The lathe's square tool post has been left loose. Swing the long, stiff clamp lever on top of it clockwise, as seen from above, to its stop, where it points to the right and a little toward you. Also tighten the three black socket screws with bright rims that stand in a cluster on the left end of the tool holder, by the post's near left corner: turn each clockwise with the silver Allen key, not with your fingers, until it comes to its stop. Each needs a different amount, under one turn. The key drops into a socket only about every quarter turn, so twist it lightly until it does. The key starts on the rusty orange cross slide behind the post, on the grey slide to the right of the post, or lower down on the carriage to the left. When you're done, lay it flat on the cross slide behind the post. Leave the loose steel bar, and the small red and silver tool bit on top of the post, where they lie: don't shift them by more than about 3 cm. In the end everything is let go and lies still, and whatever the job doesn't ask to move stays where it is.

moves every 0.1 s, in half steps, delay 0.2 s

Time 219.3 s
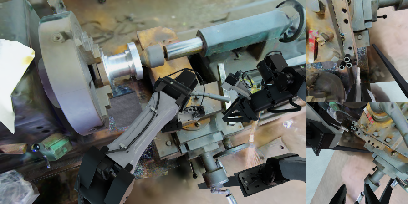C566 R564654309432571484545559567029 L518669308502600502518502402007

L513490522511500494494
L510494516508502494494
L505496510
L502498504
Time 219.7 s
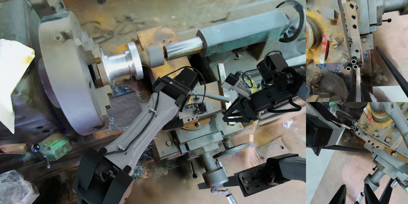C566 R564654309432571484545559567029 L520667311505600508519507402007

hold
L497504497
L497506495
L495506496
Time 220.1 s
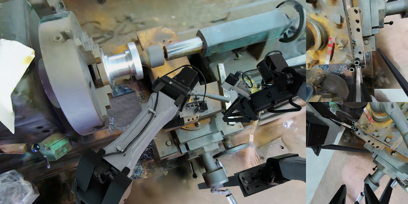C566 R564654309432571484545559567029 L520666312506599510519508402007

L497506495
L497506495
L497506495
L498504496
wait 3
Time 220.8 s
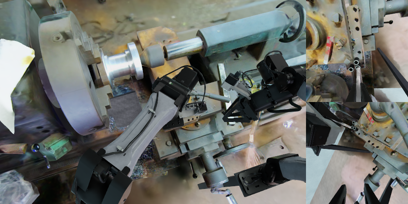C566 R564654309432571484545559567029 L520667311506599509519508402007

R500500500500500500527 L497480497498496499494
R500500500500500500527 L494458492497492497494
R500500500500500500514 L494452489489470488494
L498450485483448477494
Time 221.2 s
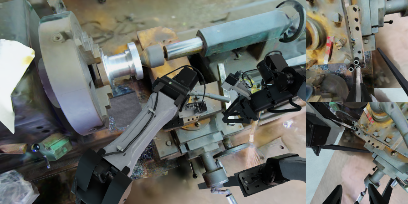C566 R564654309432571484545559567056 L520667311506599509519508402007

R485486487491500495500 L500456479472422465494
R469470475482500490500 L504462471463406457494
R442444454469500481500 L508468467456394451494
R428426442457504473500 L511476460451386447494
